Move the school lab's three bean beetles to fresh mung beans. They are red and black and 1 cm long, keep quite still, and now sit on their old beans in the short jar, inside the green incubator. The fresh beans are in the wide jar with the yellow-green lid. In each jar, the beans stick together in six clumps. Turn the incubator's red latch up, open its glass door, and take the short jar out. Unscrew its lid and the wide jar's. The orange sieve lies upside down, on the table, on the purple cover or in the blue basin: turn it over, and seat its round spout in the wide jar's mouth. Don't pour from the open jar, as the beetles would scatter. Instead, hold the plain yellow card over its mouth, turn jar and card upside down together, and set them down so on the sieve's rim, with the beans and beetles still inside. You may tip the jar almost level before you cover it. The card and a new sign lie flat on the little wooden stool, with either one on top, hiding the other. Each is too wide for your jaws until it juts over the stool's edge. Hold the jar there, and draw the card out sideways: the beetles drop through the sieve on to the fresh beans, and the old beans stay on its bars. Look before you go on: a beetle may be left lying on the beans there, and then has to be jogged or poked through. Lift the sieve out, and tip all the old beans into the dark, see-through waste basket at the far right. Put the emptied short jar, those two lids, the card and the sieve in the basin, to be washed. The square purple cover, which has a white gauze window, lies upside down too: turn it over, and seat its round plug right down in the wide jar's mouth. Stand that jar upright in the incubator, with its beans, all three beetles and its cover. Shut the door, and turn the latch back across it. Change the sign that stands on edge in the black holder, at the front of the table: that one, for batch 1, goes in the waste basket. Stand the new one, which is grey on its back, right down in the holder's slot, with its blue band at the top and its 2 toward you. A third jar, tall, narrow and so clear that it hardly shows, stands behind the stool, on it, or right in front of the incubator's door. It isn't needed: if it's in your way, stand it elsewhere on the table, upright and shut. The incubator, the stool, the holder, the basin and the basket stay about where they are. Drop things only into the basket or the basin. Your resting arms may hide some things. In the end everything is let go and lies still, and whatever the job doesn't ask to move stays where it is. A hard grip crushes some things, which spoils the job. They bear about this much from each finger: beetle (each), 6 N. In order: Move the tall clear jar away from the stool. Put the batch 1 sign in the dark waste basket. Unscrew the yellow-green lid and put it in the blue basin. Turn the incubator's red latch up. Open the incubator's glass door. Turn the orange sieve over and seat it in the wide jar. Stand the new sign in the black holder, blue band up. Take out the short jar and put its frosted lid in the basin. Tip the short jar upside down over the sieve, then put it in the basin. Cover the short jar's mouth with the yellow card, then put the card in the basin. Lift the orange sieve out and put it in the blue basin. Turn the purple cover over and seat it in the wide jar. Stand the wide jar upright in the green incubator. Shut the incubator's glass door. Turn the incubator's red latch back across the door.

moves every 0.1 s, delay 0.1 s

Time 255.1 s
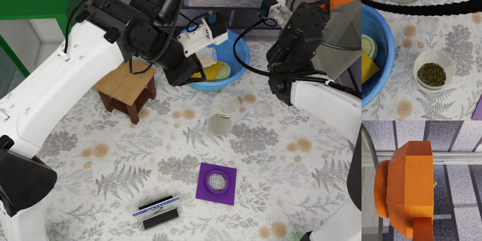C561 R586596384565489576492401493015 L513612345561576523533502406035

hold
hold
R500499500504499504490 L501500496501495500540
R500500500507498508490 L502500491501490500540
R500500500513497515490 L504511482499486503536
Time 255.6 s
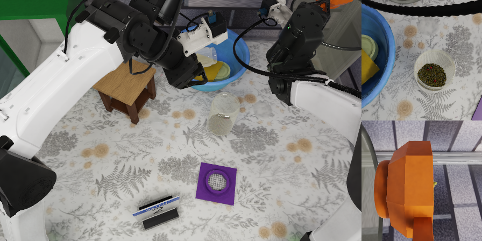C561 R586596384565489575493401491015 L513612345561576524534502406063

R500500499517496520490 L507520475497483504515
R500500499518496521490 L507527478496483505508
R500500499521495524490 L504533480494482506500
R500500499523495527490 L503533481494481507500
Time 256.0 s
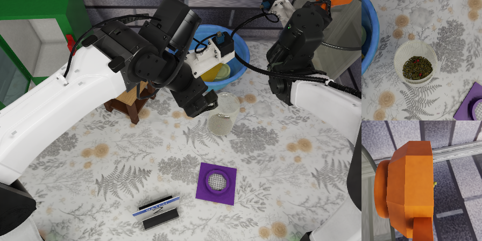C561 R586596384565489575509403478015 L516617334556579527544500410088

R500500499526494529490 L502534478494481507500
R499500499521495523490 L501525483496485506500
R499500499522495525490 L500524482496485505500
R499501499524494528490 L500525481496484506500
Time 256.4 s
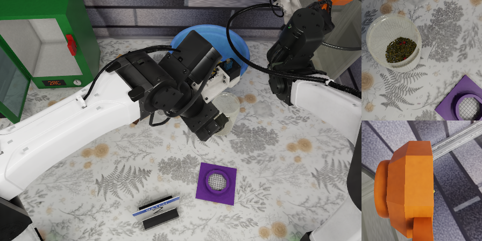C561 R586596384565488575532415459015 L518626326548584528554497416088

R499502499527493532490 L500532475495482507500
R499502500522494525490 L500527480496486507500
R499502500522494526490 L500529480496486507500
R499502500524494528490 L499531481496484508500
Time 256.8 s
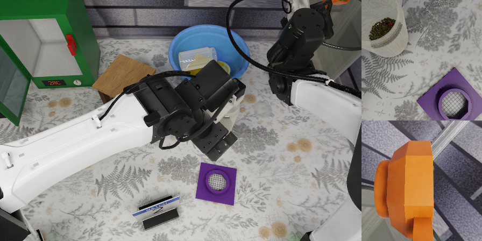C561 R586595384565487575553437444015 L521632317541587528563495422088

R499503500527493532490 L498539476494483510500
R499503500521494525490 L497536480495486510500
R499503500522494526490 L496542479494487512500
R499503500523494527490 L494550479493485514500
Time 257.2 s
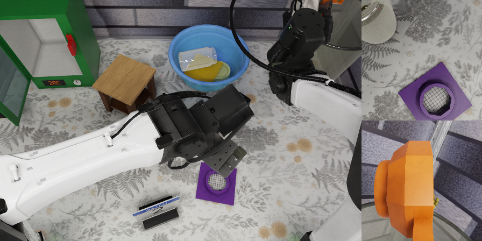C561 R586595384565487575568466435015 L524635309537588529571493430088

R499503500525493529490 L493557475492485516500
R499503500521494525490 L492553477493487516500
R499503500521494524490 L492549482495490514500
R499504500519494523490 L492544490497491512500
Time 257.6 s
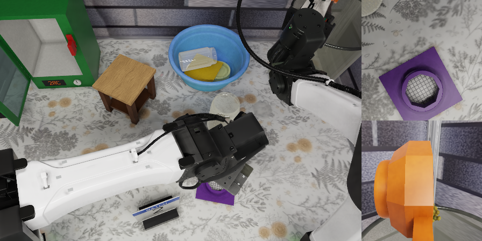C561 R586594384565487575575499434015 L526644302529592525577493437088

R498504500518494522490 L492542493498493512500
R498505500515495519490 L494540494498495511500
R498506500512495516490 L494537495498496510500
R498505500510496513490 L494533496499497509500
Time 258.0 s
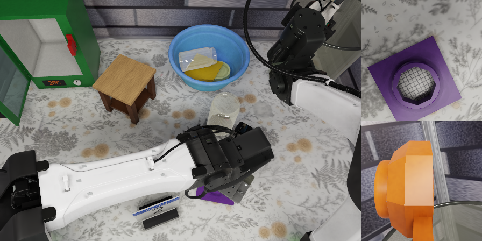C561 R586594384565486574575525439015 L527650299525594524580494441088

R498506500508496511490 L493532497499497509500
R498506500505497508490 L492530497500497509500
R498506500511496515490 L491532498499498510500
R498506501518494522490 L490533500499499510500
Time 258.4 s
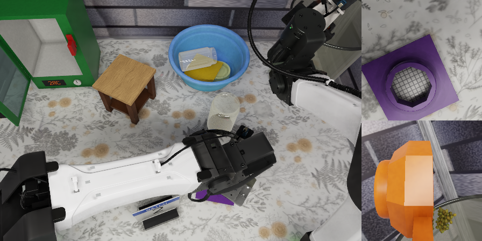C561 R586594384566486574573538443015 L528652298524594523581493442088

R498506501523493528490 L490534501498500510500
R498507501530491536490 L490531501498500509500
R498508501536490543490 L489528500499500509500
R498509501537490545490 L489526499499500509500
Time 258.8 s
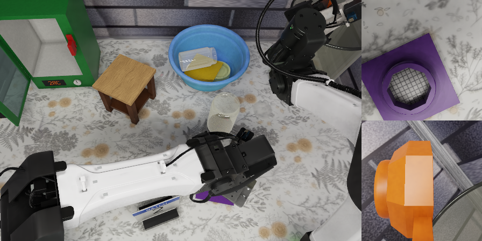C561 R586593384566485574560570461015 L528654298523595523581494442088

R498510501537490545490 L489525499499500509500
R498510502531491539490 L488525500499500509500
R498511502526492533490 L488525500499500509500
R498511502515494522490 L489522500499500508500
